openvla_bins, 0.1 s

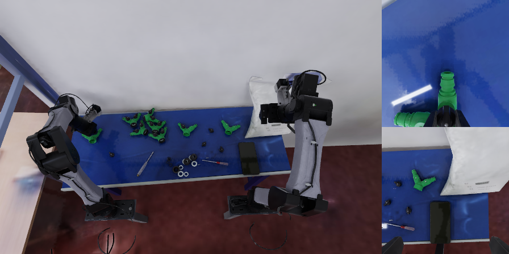R 307 -45 751, -1 1 100, 100 -1 1, 92. L -486 22 1012, 8 32 95, 91 37 -20, 20. Camera 951, 0 -46 -89

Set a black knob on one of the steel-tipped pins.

128 128 128 128 128 128 255 128 128 129 128 128 128 44
